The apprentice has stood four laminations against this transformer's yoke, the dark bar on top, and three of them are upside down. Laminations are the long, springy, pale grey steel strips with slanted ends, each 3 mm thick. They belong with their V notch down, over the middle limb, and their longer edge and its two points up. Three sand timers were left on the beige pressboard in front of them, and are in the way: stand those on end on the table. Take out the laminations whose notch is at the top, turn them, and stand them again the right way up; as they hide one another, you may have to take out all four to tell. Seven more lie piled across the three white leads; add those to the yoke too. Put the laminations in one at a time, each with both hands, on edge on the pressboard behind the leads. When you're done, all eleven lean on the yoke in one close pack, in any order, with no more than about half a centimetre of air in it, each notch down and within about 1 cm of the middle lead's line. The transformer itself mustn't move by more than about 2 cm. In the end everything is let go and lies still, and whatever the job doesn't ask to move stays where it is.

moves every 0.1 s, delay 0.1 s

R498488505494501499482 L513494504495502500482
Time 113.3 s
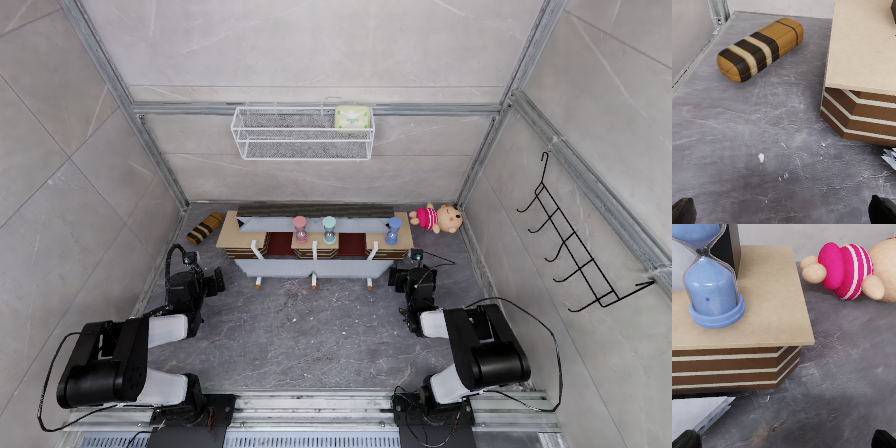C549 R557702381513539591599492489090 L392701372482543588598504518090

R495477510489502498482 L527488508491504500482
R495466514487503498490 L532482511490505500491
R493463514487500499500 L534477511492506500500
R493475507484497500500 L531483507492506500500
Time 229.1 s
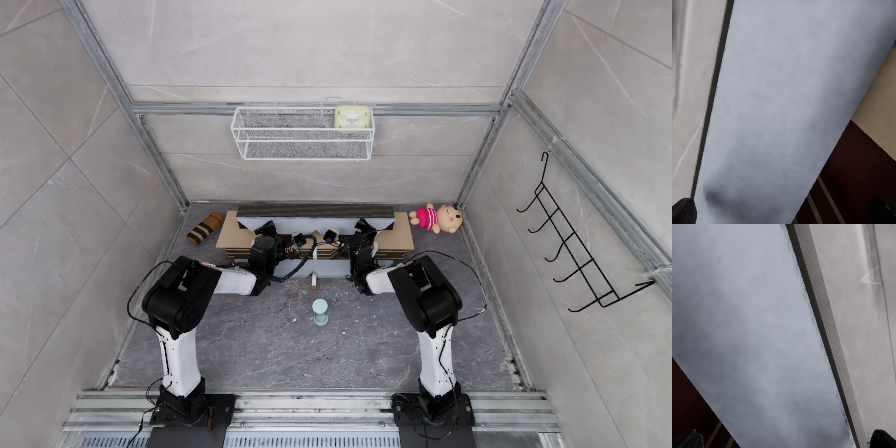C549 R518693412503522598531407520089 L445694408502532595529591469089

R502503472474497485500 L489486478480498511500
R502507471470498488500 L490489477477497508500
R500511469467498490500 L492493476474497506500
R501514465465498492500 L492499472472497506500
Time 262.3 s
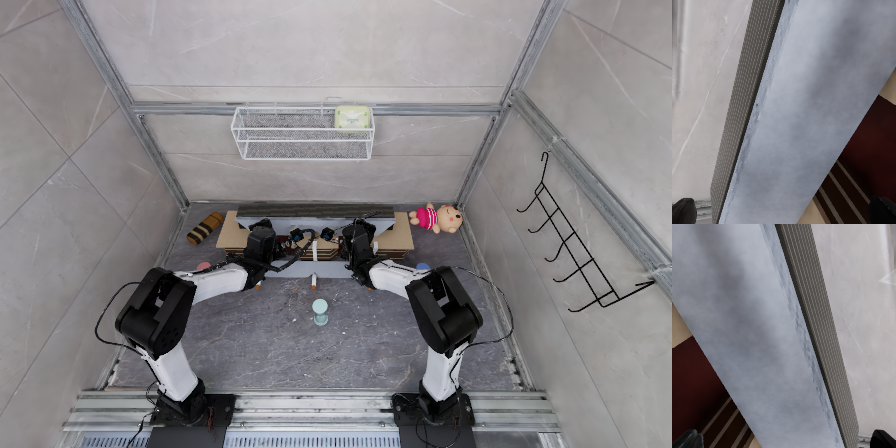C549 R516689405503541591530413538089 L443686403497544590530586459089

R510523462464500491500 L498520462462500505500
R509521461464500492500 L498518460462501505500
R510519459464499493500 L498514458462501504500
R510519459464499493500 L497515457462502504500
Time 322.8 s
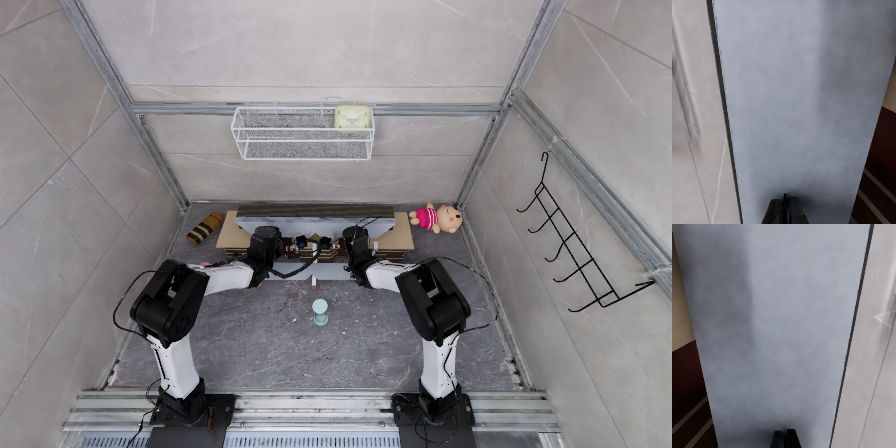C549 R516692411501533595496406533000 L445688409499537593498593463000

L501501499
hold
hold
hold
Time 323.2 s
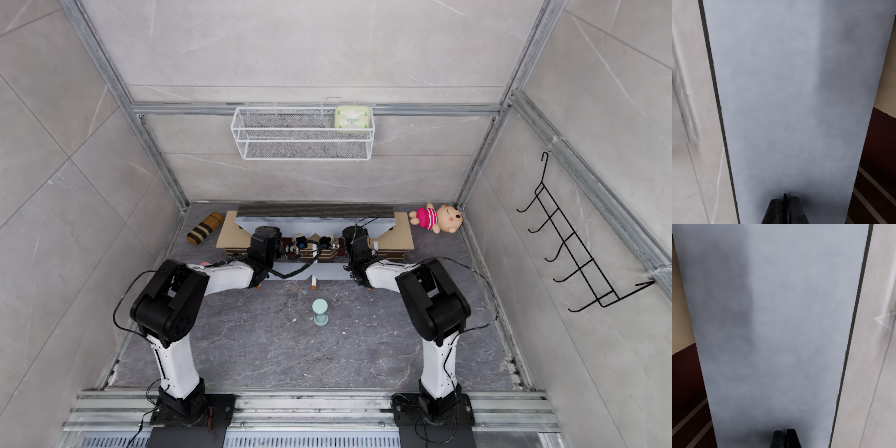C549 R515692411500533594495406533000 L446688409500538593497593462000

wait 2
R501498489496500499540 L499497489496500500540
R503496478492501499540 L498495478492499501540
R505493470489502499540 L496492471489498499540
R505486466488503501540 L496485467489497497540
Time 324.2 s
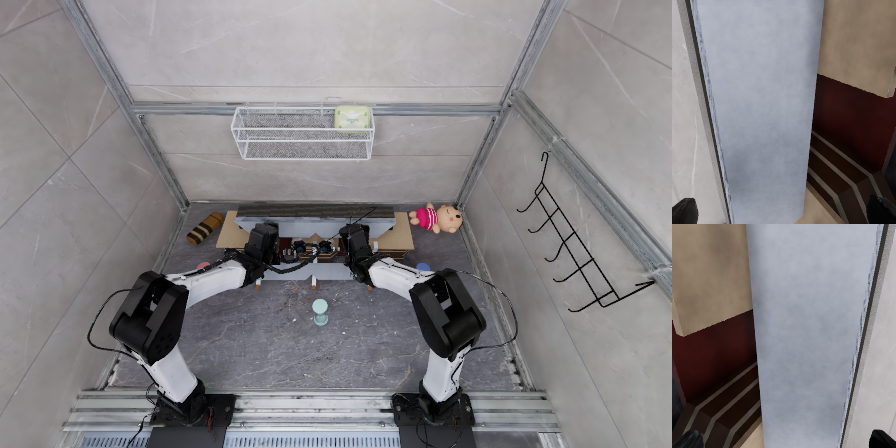C549 R517693400504554584499416554089 L445688398497558581500581442089

R506502474477511506500 L496503475477488493500
R505506472475511506500 L496506473476488493500
R504512470473510506500 L497512471474488493500
R503516469472510506500 L498518470472489493500
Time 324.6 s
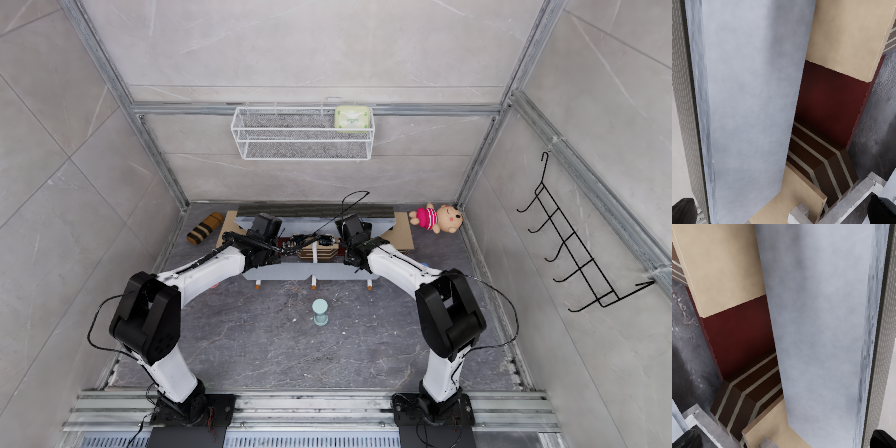C549 R516690396507569572513428568089 L444685395494572569513569429089

R504520468471510505500 L498521469470489494500
R505521467470510505500 L497521468470489494500
R505518468471510505500 L497518468471489494500
R506516469473510505500 L496516469473489494500
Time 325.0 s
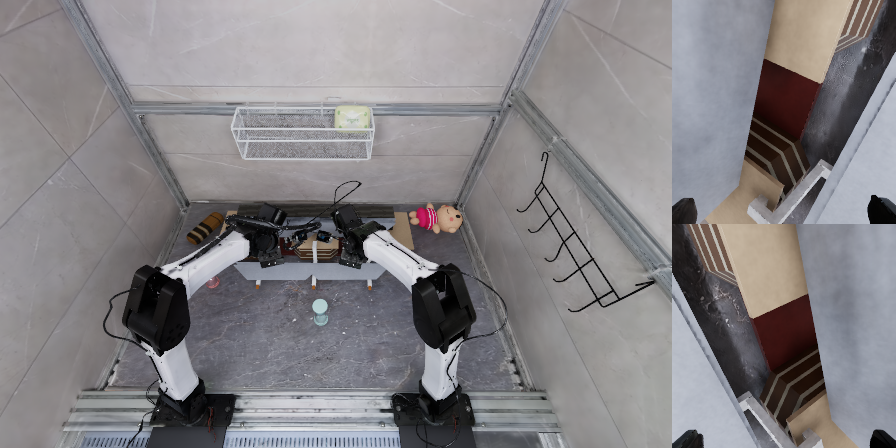C549 R515693391506583556522445580089 L446688391495585552522552417089

R506513472478508504500 L495514473478491495500
R504512473479506504500 L495513475479491496500
R502510476480506504500 L497511476480492496500
R502507480484505503500 L497508481484493496500
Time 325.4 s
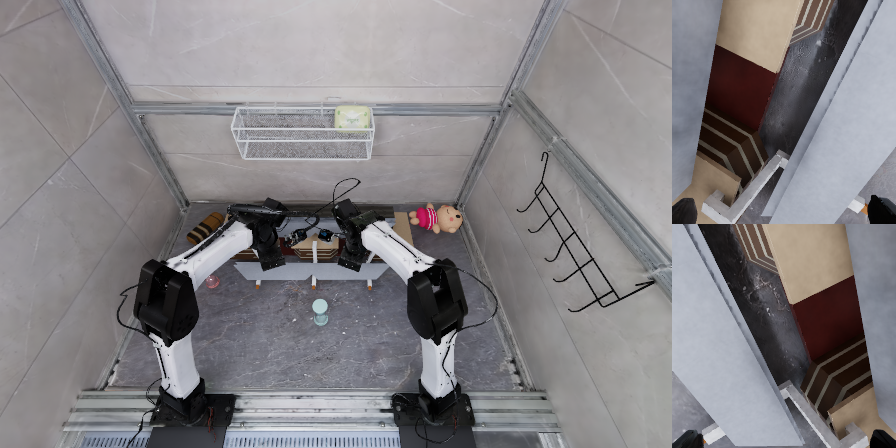C549 R515695385505593537533464587089 L446690386497595532532532411089

R500506483486503503500 L499507483486495496500
R498505483486502503500 L500506484486496496500
R499504487489501502500 L500505488489497497500
R501504488492501501500 L499505489492497499500
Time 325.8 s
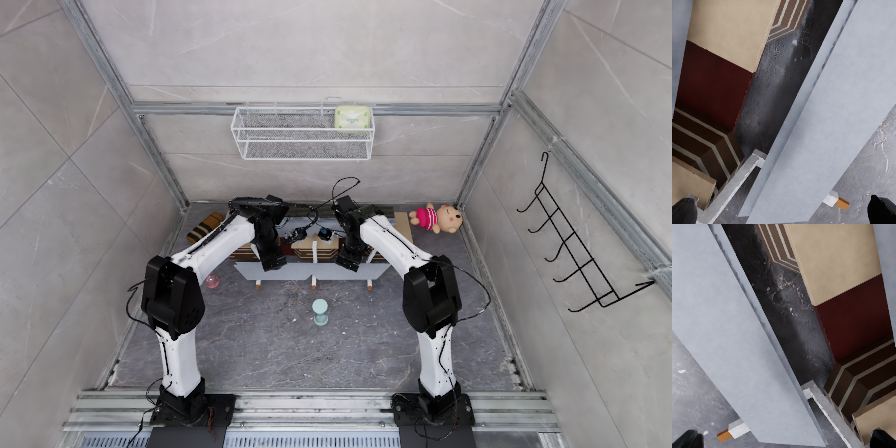C549 R513696383502596529537473589089 L447691384500597524536523410089

R504504488493500500500 L496505489494497500500
R504504490495500499500 L496504491495498500500
R504503491496500499500 L496503493496498500500
R504503492496500499500 L496503493496499501500
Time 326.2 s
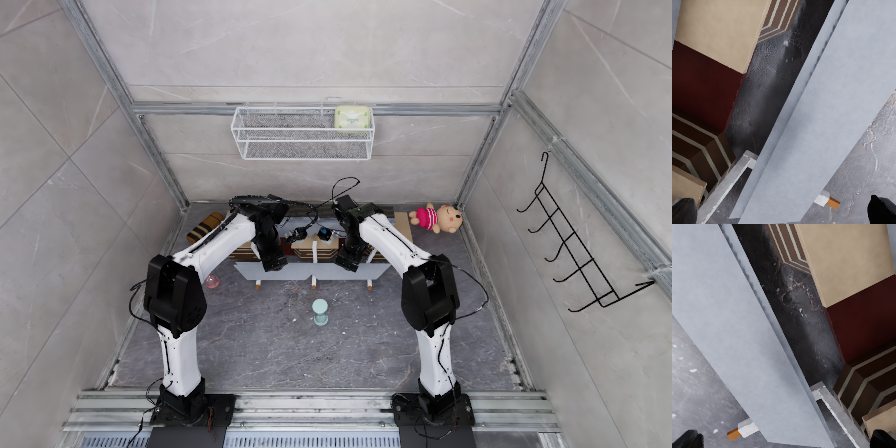C549 R513696382501597525538476589089 L447691383501598521537519409089

R504503493497500499500 L496503495497499501500
R503502495 L497502496
R502502497 L498502498
R502502497 L499502499
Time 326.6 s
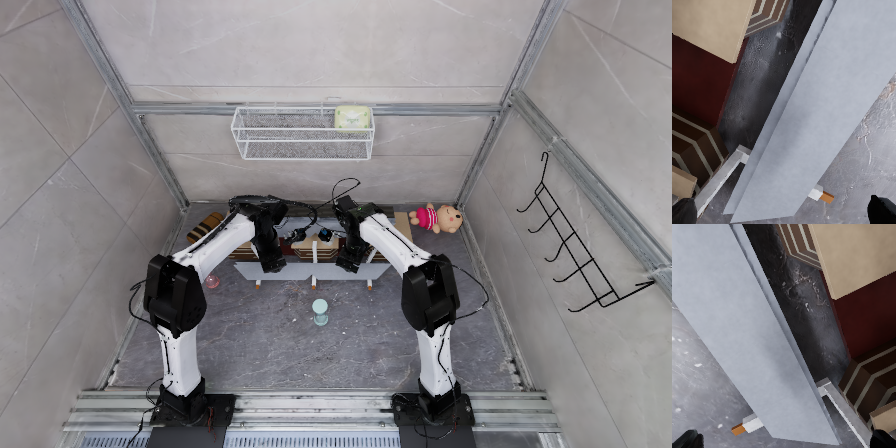C549 R513696380502597523538478590089 L446692382500598518538517409089

R501501498
R501501498
hold
hold
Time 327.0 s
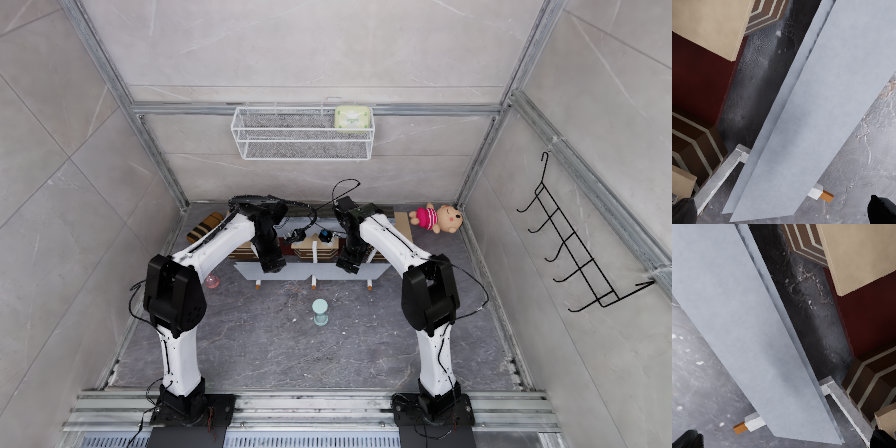C549 R514697380502597522538478590089 L446692382500598518538517409089

hold
hold
R500498501
R498513500496497500500 L498516498495501500500
R496526499493495500500 L497529497492503500500
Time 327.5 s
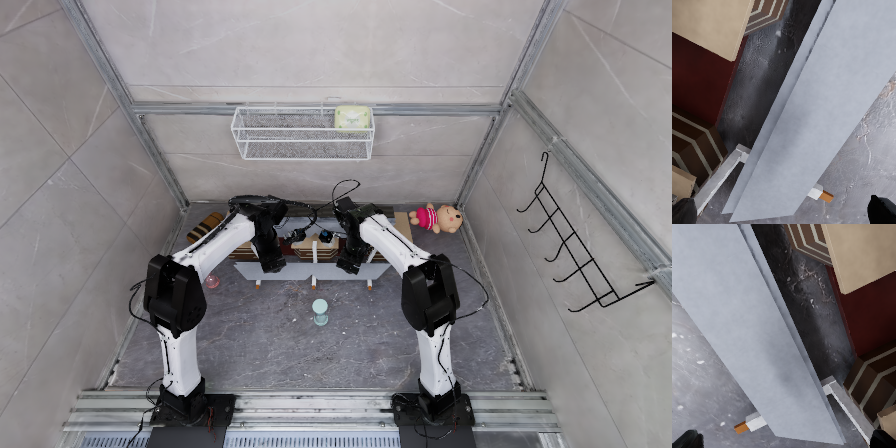C549 R514697379502598522538479590089 L446692382500598518538516409089

R496527499492495500500 L497528497492503500500
R496533499491495499500 L497528496492504500500
R496531500491495499500 L499521498494505500500
R496528500492495500500 L500519498495505499500
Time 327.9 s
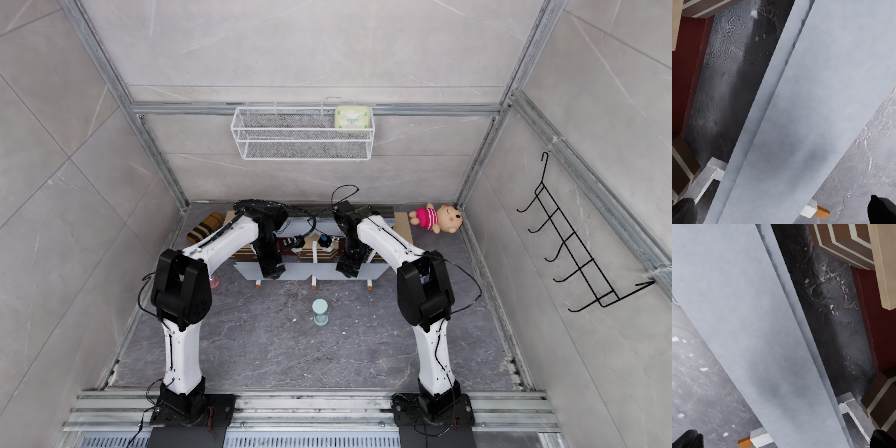C549 R513704379502599515535485593089 L445701380499600509538508408089

R496520501494496500500 L500514499496504500500
R496515503496497501500 L500513499496503500500
R496512504497497501500 L500510499496503500500
R495512505497497501500 L500509500497503499500
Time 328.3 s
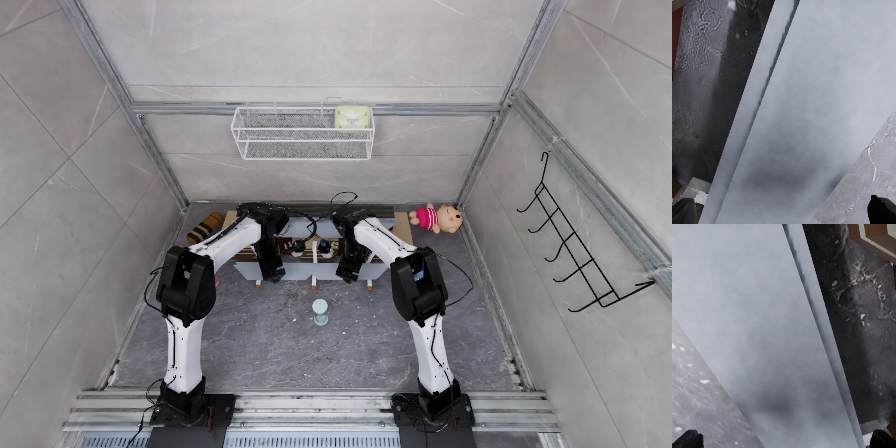C549 R513710377502600508533491594089 L444707380499600503536504407089

R496512505497497501500 L500507501497502499500
R496511505497497501500 L501506501498502499500
R496511504497498501500 L502506502497502499500
R496511504496498501500 L503505502497502499500
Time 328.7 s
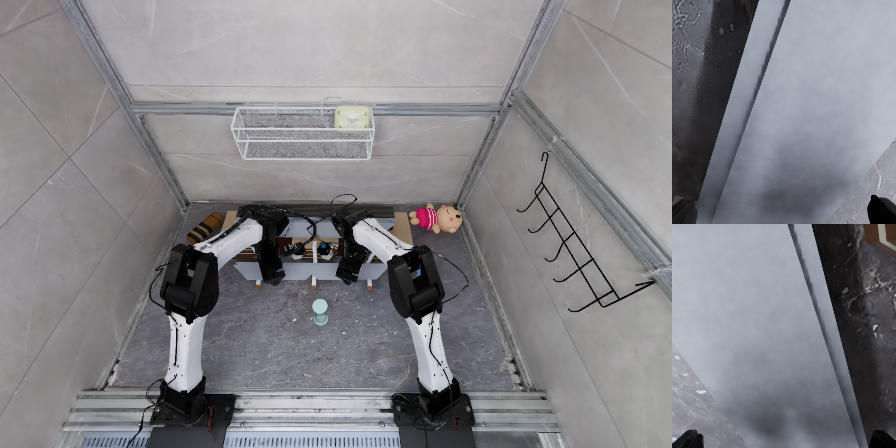C549 R513713378502600505532494595089 L444710380499600500535500406089

R497509503497498500500 L503502503498502499500
R497506502497498500500 L502502502
R498504501 L502502501
R498503501 L502502501
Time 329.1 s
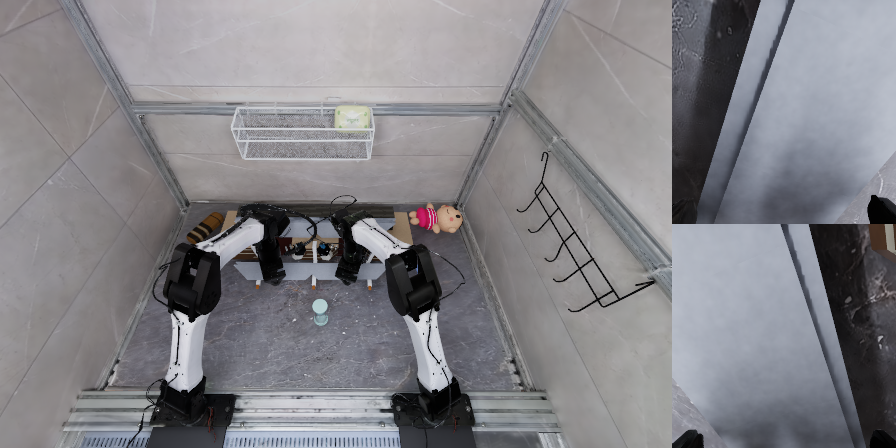C549 R512715378502600504531496595089 L444711380499600498535499406089

R499503501 L502502501
R499504501 L502502501
R499503500 L502502501
R500502500 L502502501
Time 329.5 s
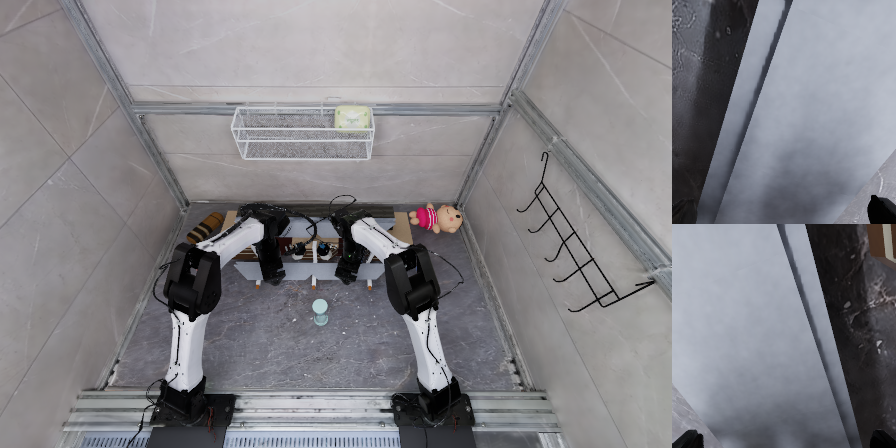C549 R512716379501600503530497595089 L444711380499600498534498406089

L502502501
L502501500
L502501500
L502501500
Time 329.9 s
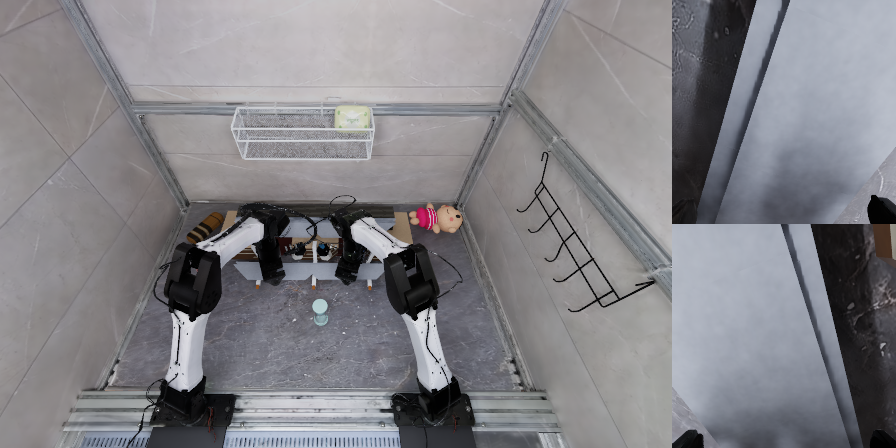C549 R512716378502600502530498595089 L444711380499600497534498406089

L502501499
L501501499
L501501499
L501501499
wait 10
R500500500501500500495 L500501499500500500495
R500500500500500500495 L500501499500500500495
R500500500500500500494 L500501498500500500494
R500500500500500500494 L499501498499500500494
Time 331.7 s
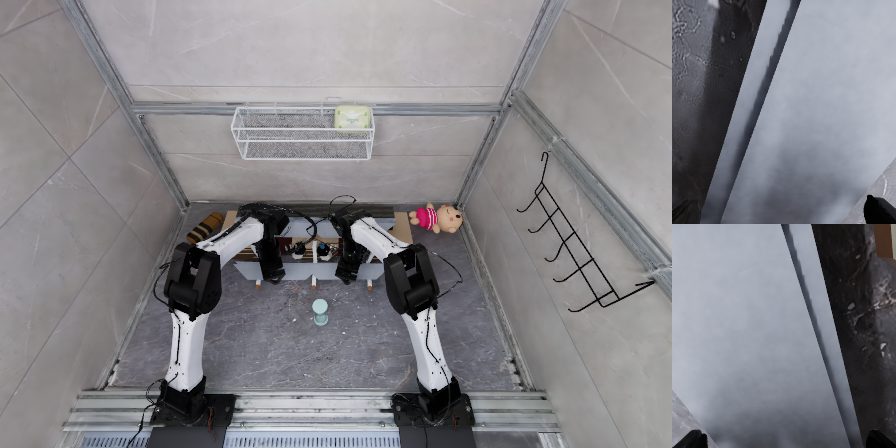C549 R512716378502600502530498595083 L444711381500600498534498406083

R500500500500500500494 L499500497499500500494
R500500499500500500494 L500500496499500500494
R499500499500500500494 L500500496499500500494
R499500499500500500494 L500500495498500500494
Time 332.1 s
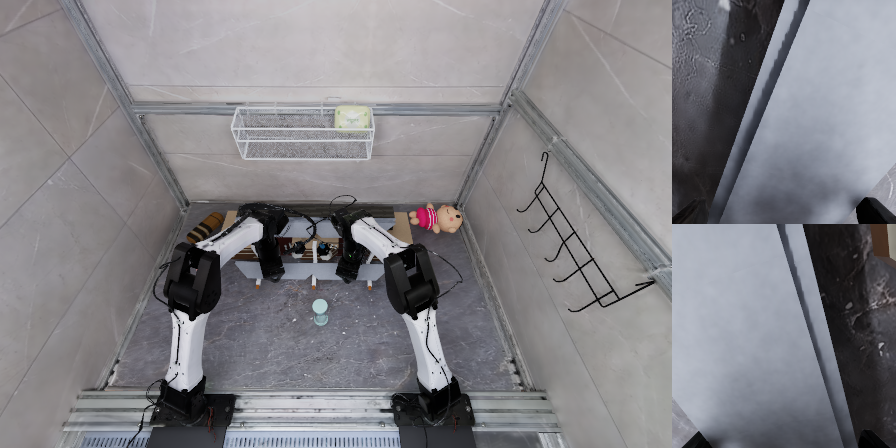C549 R512716379501600502530498595074 L444711382500600500534500406074

R499500499500500500494 L500500494498501501494
R500500499500500500494 L500500493498501501494
R500500499500500500494 L500500493497501501494
R500500499500500500494 L500500493497501501495
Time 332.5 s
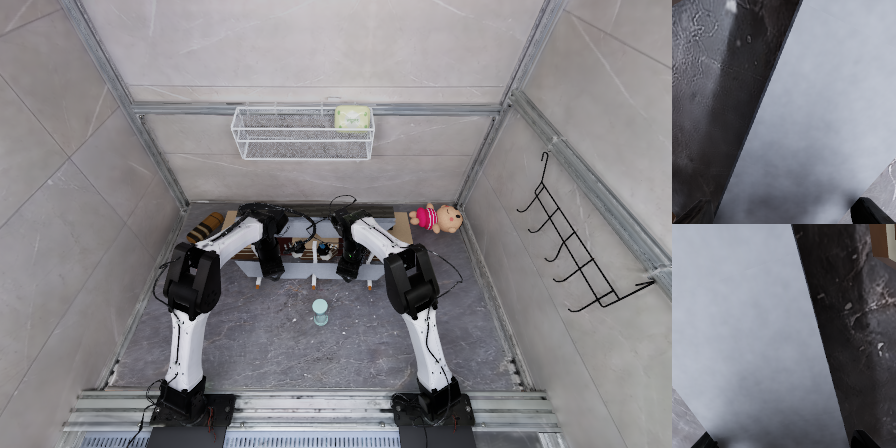C549 R512716379501600502530497595068 L444711382500600500534500406071

R500500499500500500495 L500500493497501501495
R501500499500500500495 L500500492497501501507
R501500499500500500507 L500500493
L500500493
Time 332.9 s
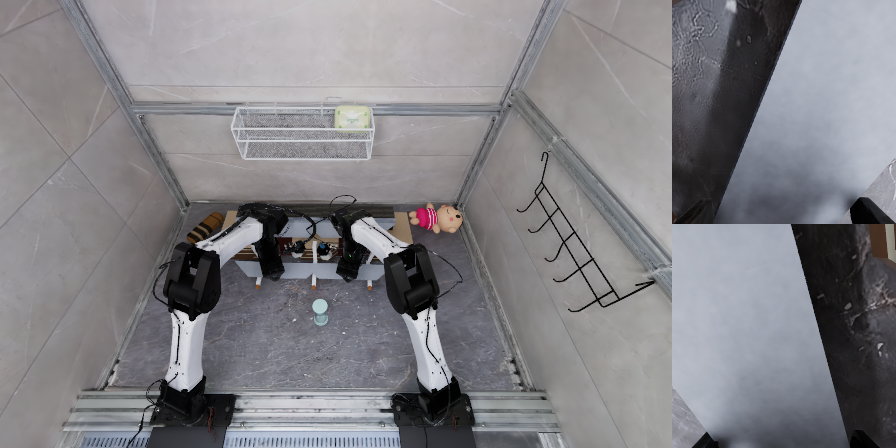C549 R512716379501600502530497595068 L444711382500600500534500406070

L500500493
L500500493
L501500492
L500500492
L500500493
L500500493
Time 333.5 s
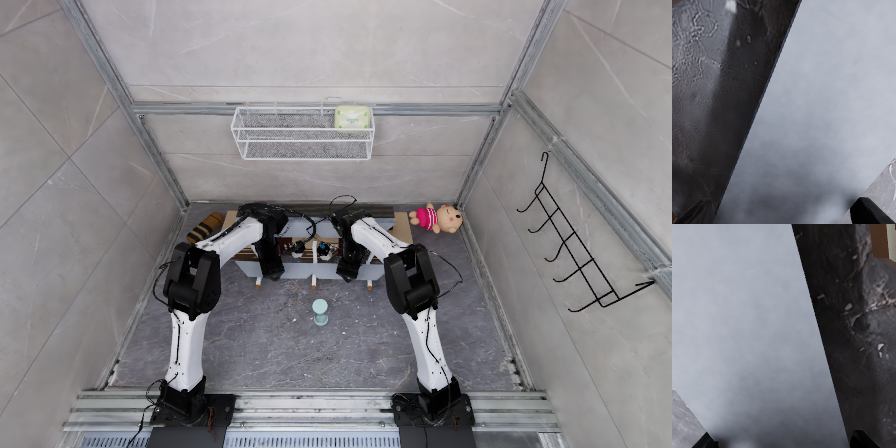C549 R512716379501600502530497595068 L444711382500600500534500406070

R500499499 L500499493
R500498499 L500498493
R499488499503500500500 L501488493501500501500
R499478499506500501500 L501478494503500500500
R500461498512501501500 L502462493510500500500
R500446498518502501500 L503445492516499500500
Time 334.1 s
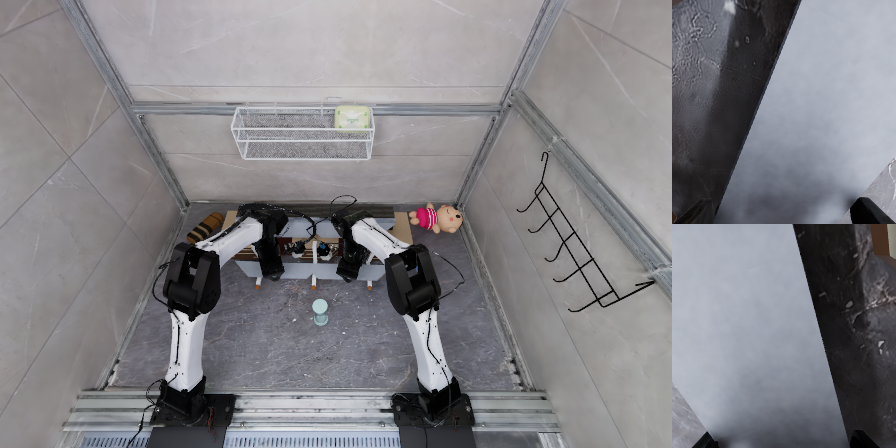C549 R512714377501600504530496595068 L444711382501600501533500406070

R500433505524503502500 L504427498523498500500
R500427514529505503500 L503413509530496500500
R498447518524504503500 L500430512525496501500
R496453521524505504500 L500437514525495500500
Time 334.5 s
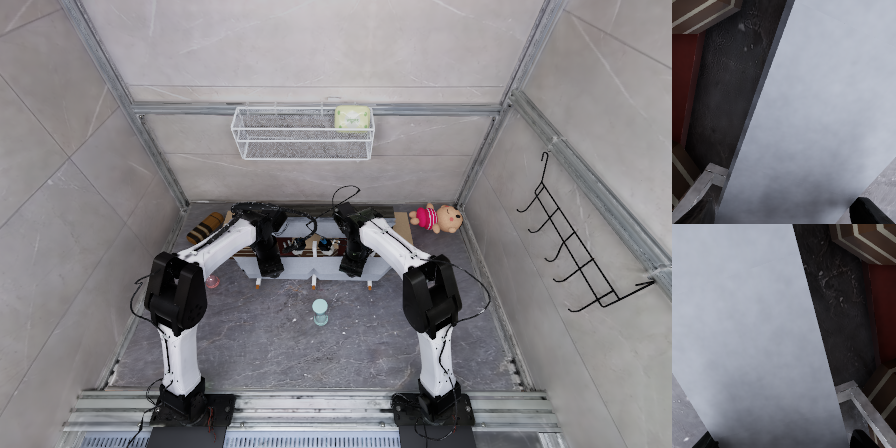C549 R514698376501598521529480593068 L446697380503599515532513406069

R494456524525506505500 L500441516526494500500
R493454529529507506500 L501440521530493499500
R491448535533507508500 L501434526535492497500
R490449542536507509500 L501436532537492496500
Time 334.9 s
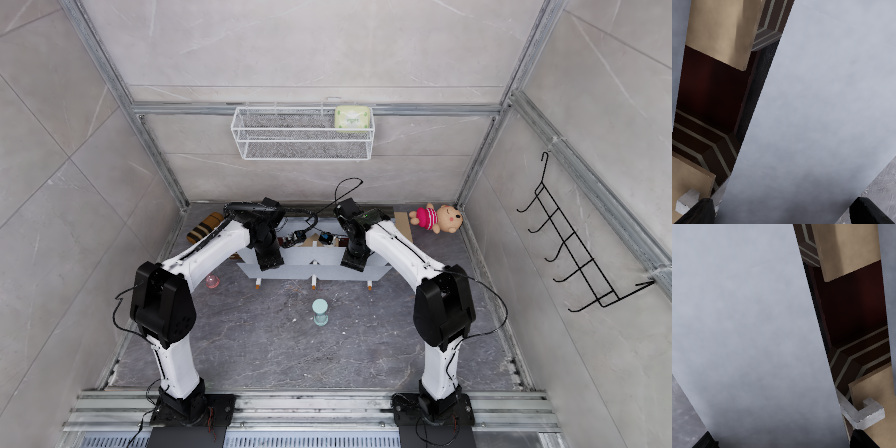C549 R515688379503592540529461587068 L447686383502594535532532411069

R489452547537507511500 L501440536538492495500
R489455550538508512500 L501443539539491494500
R488453551540508513500 L501442540540491492500
R488450551542508514500 L500440539541491491500
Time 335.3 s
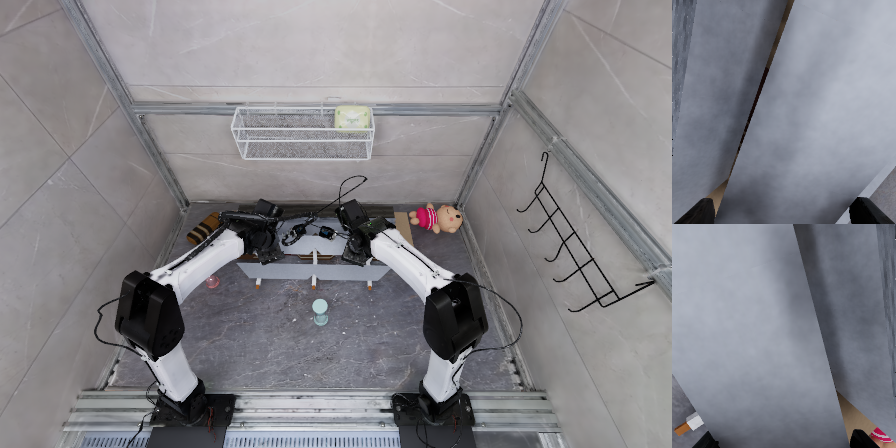C549 R516685387503580559529443577068 L448682390503583556532552421069

R488446550543508516500 L500438539542491490500
R489446548545507517500 L500438537543491489500
R490445547546507518500 L499438536544491488500
R491444544547506519500 L498439534545491488500
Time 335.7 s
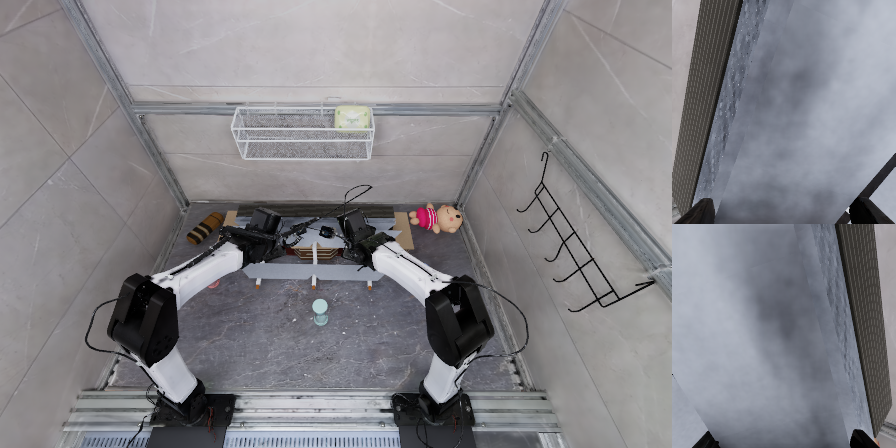C549 R516686395502564577529426561068 L448683397504566575532570436069

R492441543548506519500 L497437532546491487500
R492440541548506518500 L496437531546491487500
R493441540547505518500 L495439530545491488500
R494451535543504516500 L495449525540492489500
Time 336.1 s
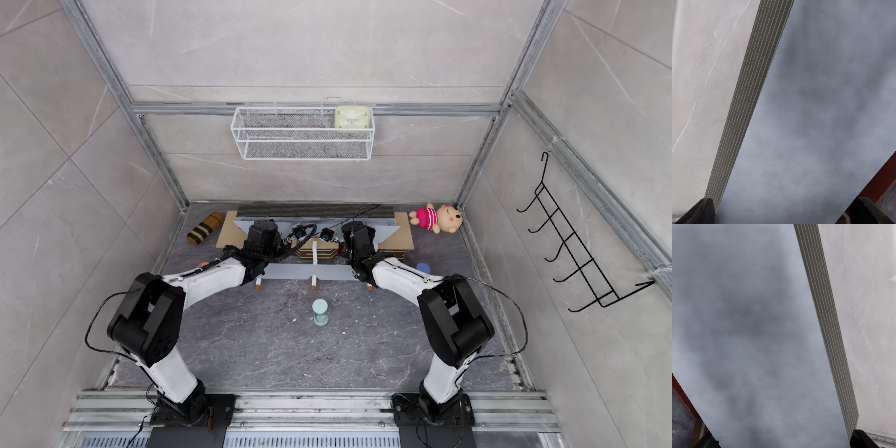C549 R516685402502543590529413541068 L448682402504546589533583456069

R494458528538503515500 L494458520536493490500
R494465519530502513500 L494465512527494492500
R494470514523501510500 L494471507520495495500
R495477509517501510500 L494478503514495496500
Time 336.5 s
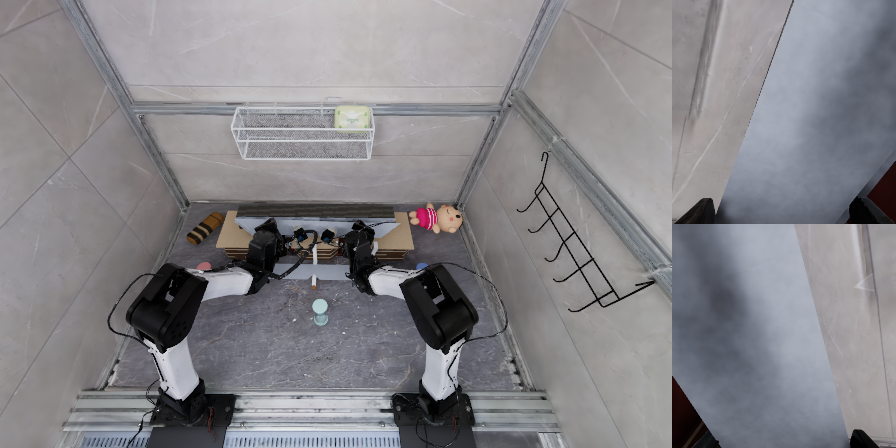C549 R516687407502524597528407523068 L448684406504526596533591474069

R495485507514501509500 L494486502510495496500
R495486506512501509500 L493487502508495496500
R495489506510501508500 L493490501507495497500
R495488506510501508500 L493490501507494497500
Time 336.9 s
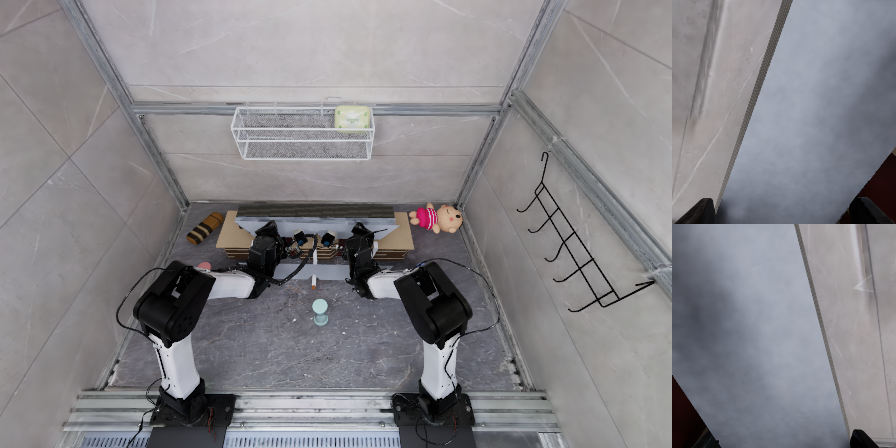C549 R516690407502523597528406521068 L448687406505524597533591475069

R495490506510501508500 L493490501506494497500
R495489506509501508500 L493490501506494498500
R495487508509501507500 L494487503506494498500
R495485510509501507500 L494485505506494498500
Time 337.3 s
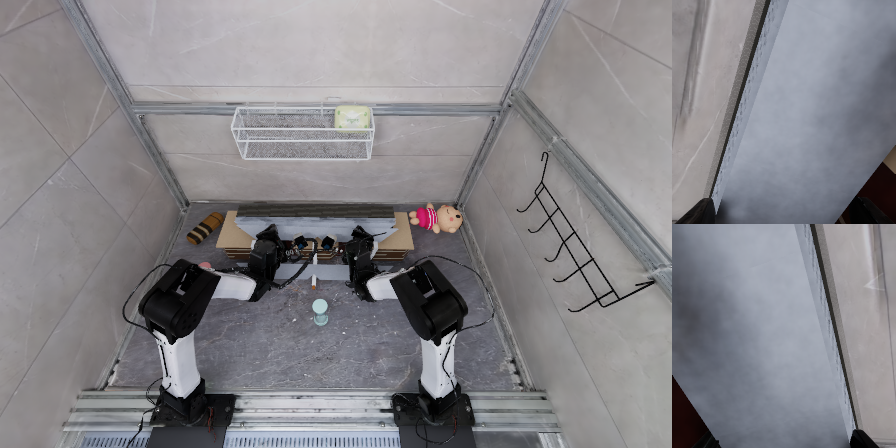C549 R516694407501523597528406522068 L448691405505525597532591475069

R495487511509501506500 L494488506505495498500
R496490512508501506500 L494490507504495499500
R496492513506501505500 L493492508503495500500
R495492512505501505500 L494492508502495500500
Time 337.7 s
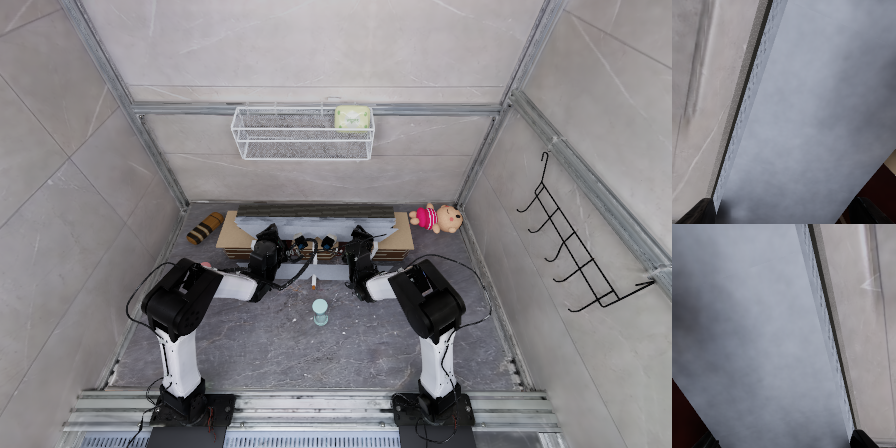C549 R516694408502521598528406520068 L448691406505523597532592477069

R494492511505500505500 L495492507501495500500
R494492510505500505500 L495492505501495499500
R494492509505500505500 L495492504501495499500
R494492509505500505500 L495492504501495499500
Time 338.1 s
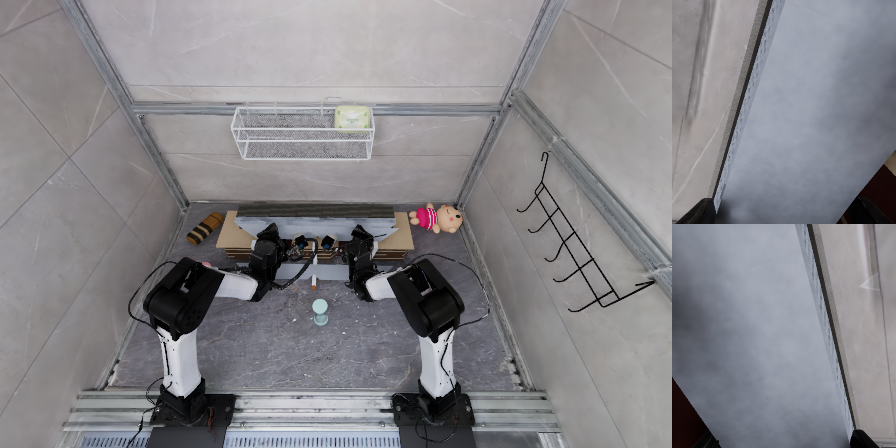C549 R516694408502521598527406519068 L448691406504522597532592478069

R494492509505500505500 L495492504501495499500
R495492507504500505500 L495493504501496499500
R496492505503500505500 L495493503501497498500
R497492503503500505500 L497494501501498498500
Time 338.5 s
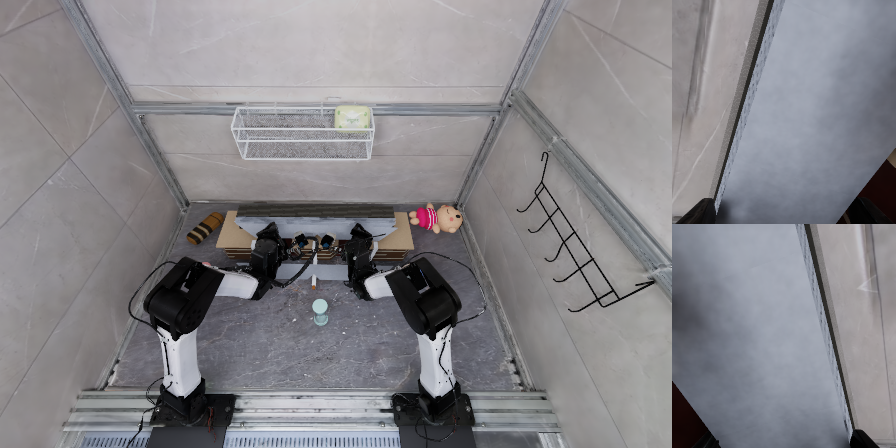C549 R516694410502519598528406518068 L447691407502523597531592478069

R497493502503500504500 L498494501
R498493502503500504500 L499494500
R498493502503500504500 L499495500
R499493502502500504500 L499495500502499498507
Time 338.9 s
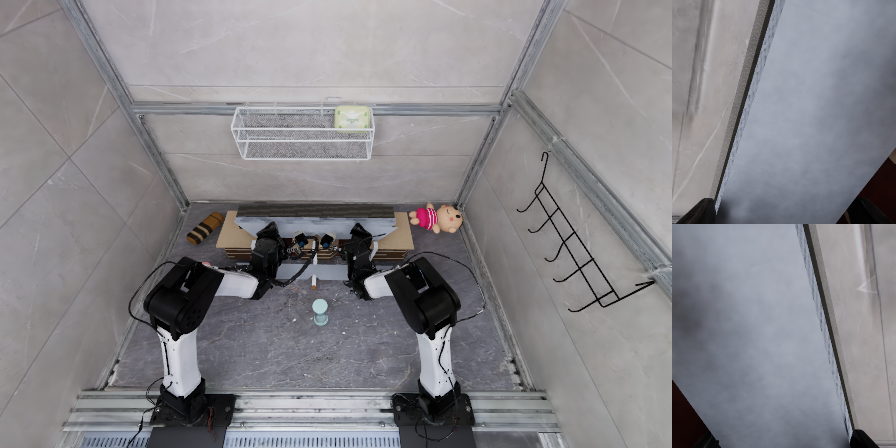C549 R515694410502519598528406517068 L447690407501523597531592478069

R498493502502500504500 L500495500
R498493501502500504500 L500495500
R499493501502500504500 L500495500
R500494501502500504500 L500495500
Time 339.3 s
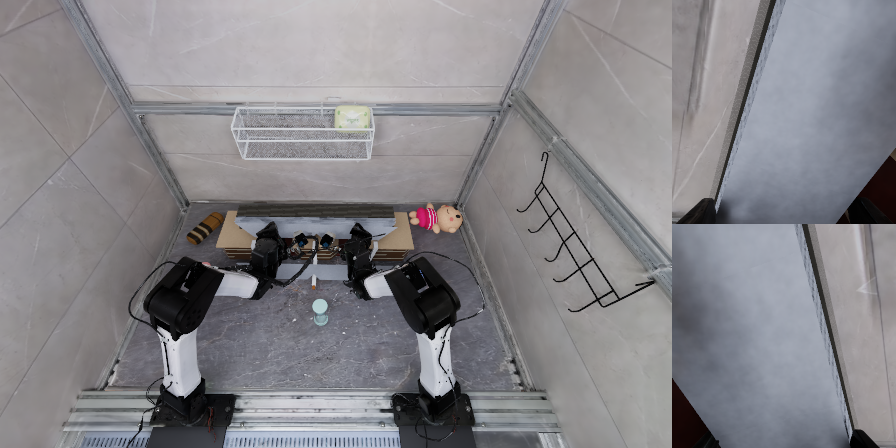C549 R515694410502519598528406518068 L447690407501523597531592478068

R500494501502500504500 L500496500
R499494501502500503500 L501496500
R498494500502500503500 L501496500
R499494501502500503500 L500496500
R500494501502501503500 L500496500
R500494501502501503500 L500496500
R500494501502501503500 L501496500
R500494501502501503500 L500496500
R500494501502501503500 L501496500
R500495501502501502522 L500497500501500499522
R501495501502501502522 L500497500501500499522
R502502500499499491513 L500500499500502505512
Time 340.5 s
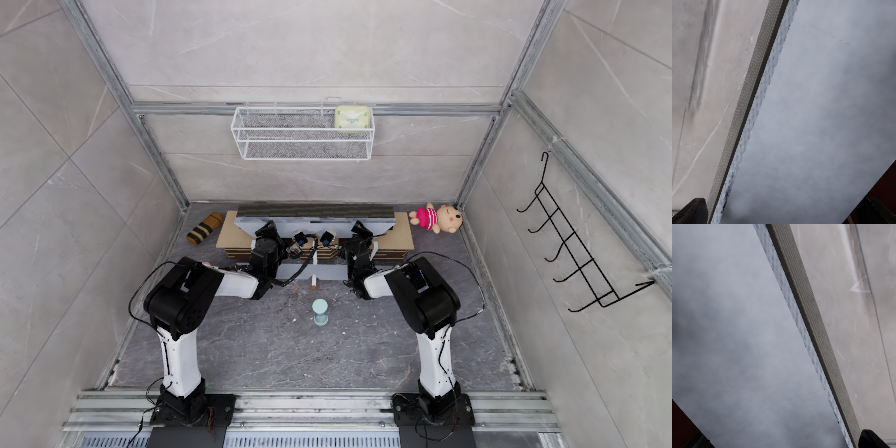C549 R514690411501513599542410512088 L447689408501521598537591480089

R504514497495498479500 L500505498498503513500
R503516497494498477500 L500506498498503513500
R503516497494498477500 L500505499498502512500
R504516497494498478500 L500505499498502511500
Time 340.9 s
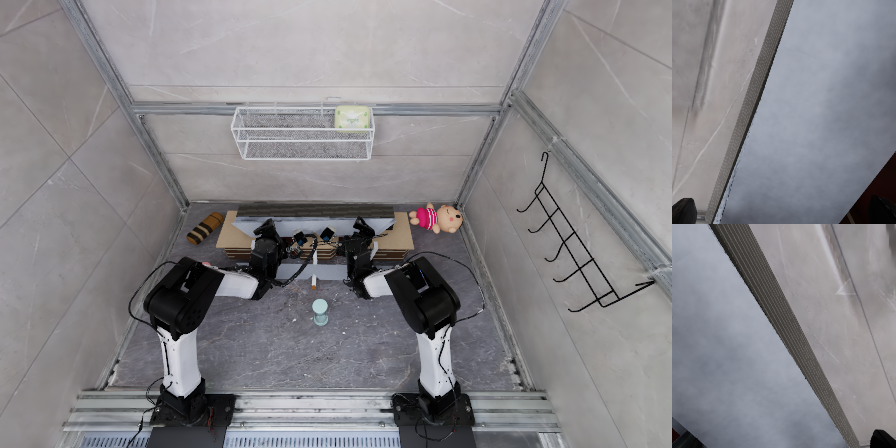C549 R514689412500512599543410511089 L447689407501520598535592481089

R504516497494498478500 L500505499498502510500
R504516497494498479500 L500505499498502509500
R503516496494498479500 L500505499498502509500
R504516496494499480500 L500505499498502508500
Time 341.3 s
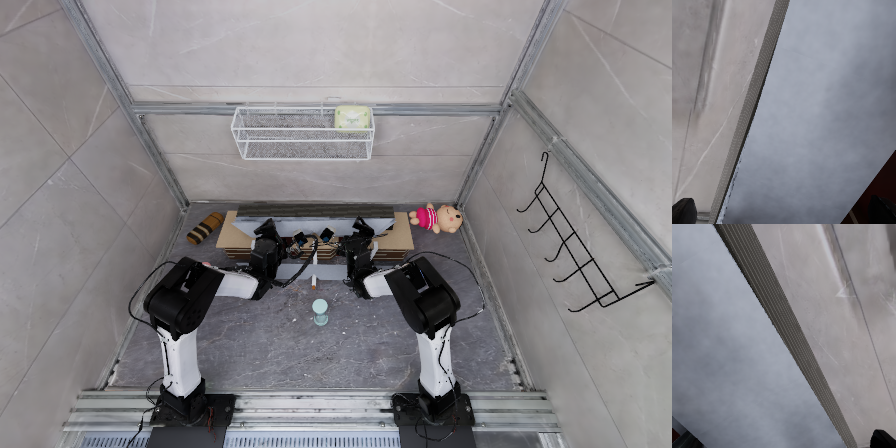C549 R513689412500512599540409511089 L447689407501520598532593481089

R504516496494499481500 L500505499498501506500
R504516497494499483500 L500505499498501504500
R504514497495500486500 L500504499498500503500
R503509498497500489500 L500504499
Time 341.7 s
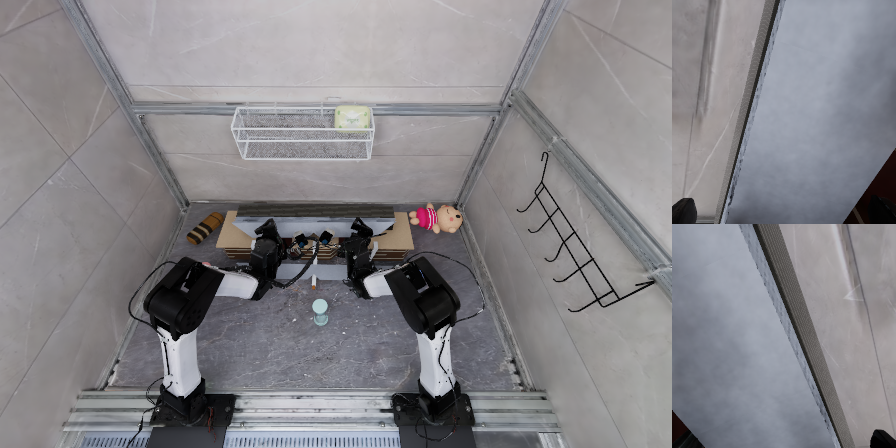C549 R514691411500516599531406515089 L447690407501521598527594479089

R503506498498500493500 L500503500
R503505499499500495500
R502504499
R501503498
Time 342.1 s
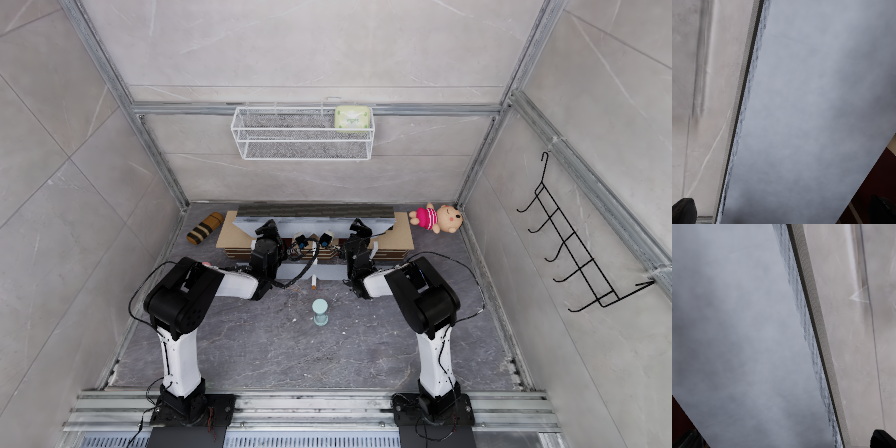C549 R514692411501517599525405516089 L447690407501522597526594478089

R500503498
R500503498
R501503499
hold
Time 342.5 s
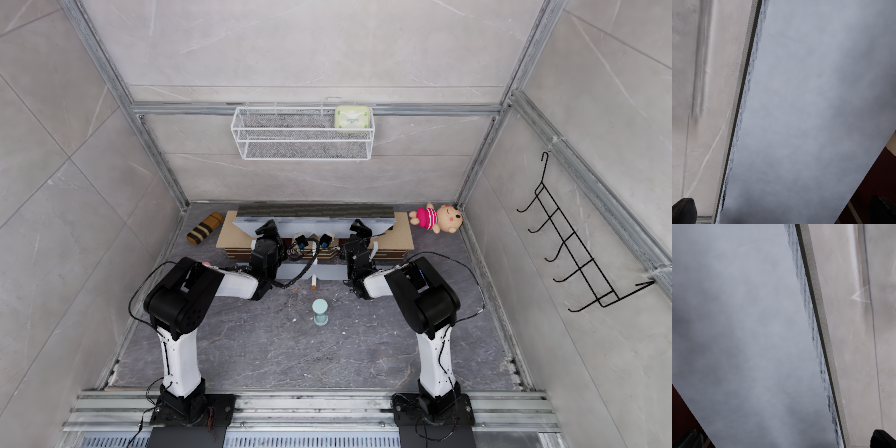C549 R515693411501517599524404516089 L447690407501522597526594478089

hold
hold
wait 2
R499500497 L500499497
R499501493500500500500 L500500493
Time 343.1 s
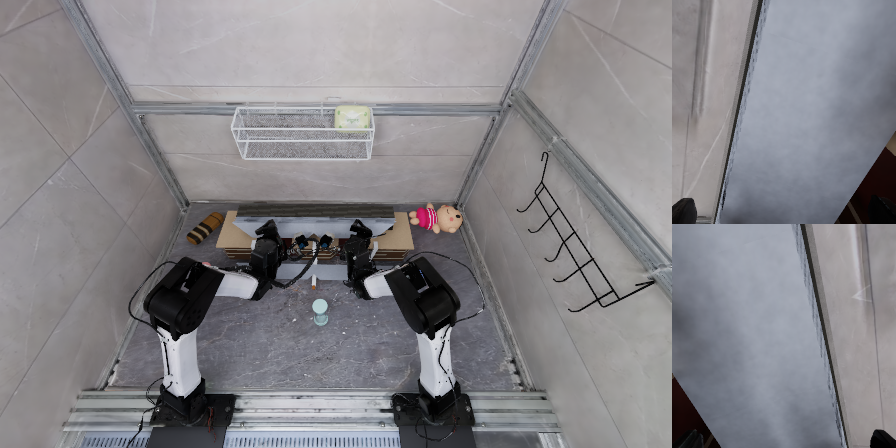C549 R515693411501517598524404517089 L447690407501522597526594478089

R500501490499500499500 L499500490499500501500
R501499489499500498500 L499500487499501502500
R500494488497500496500 L498497485496500504500
R501490487494500495500 L498496484493500506500
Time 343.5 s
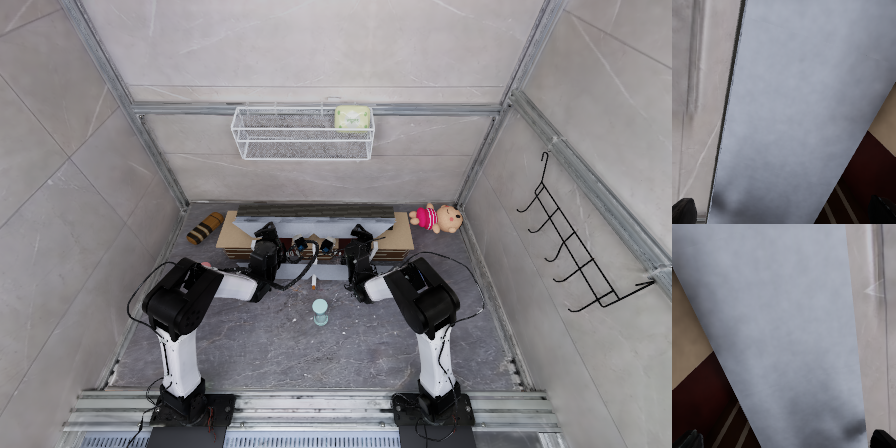C549 R516697407502521598521404520089 L446692405501525597525594476089

R503487485488501495500 L497498482486499506500
R505491483482502495500 L495503480480499506500
R505497482476503497500 L495508479475498504500
R503500482473504499500 L496509480473497502500
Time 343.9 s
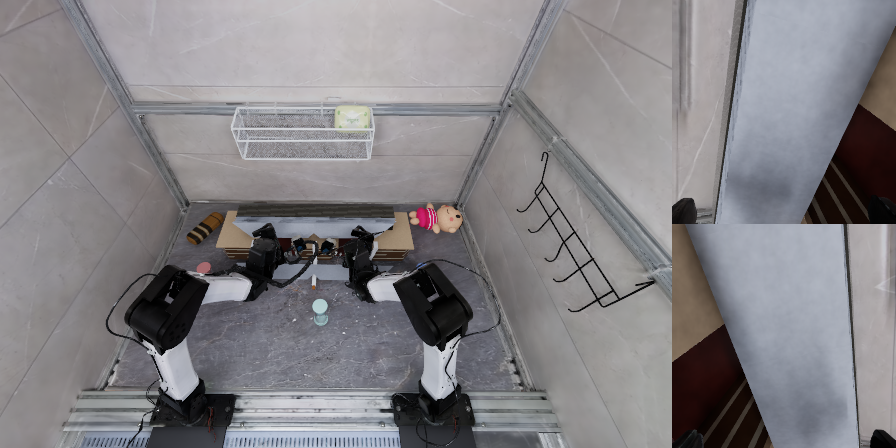C549 R517695403503531595518406530089 L445689401499535594522591466089

R502502480472504501500 L497511478471496500500
R501505476471504502500 L498515475469496499500
R501507473470504503500 L498516472469496499500
R500506472469504504500 L498516470468497498500
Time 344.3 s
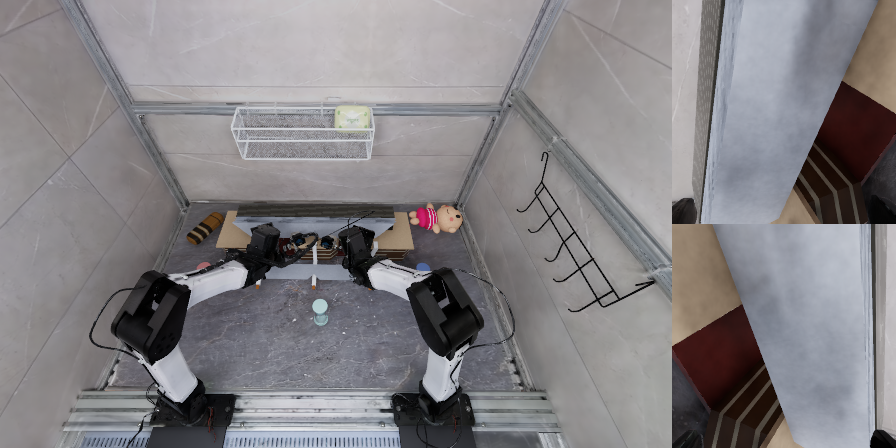C549 R518696399508555583522418553089 L444689398495559581526579444089

R500503471470503504500 L498515469468497498500
R501504470469503504500 L499514468468497498500
R502507469468504503500 L498516468468496498500
R502511468467504503500 L497522467466496499500
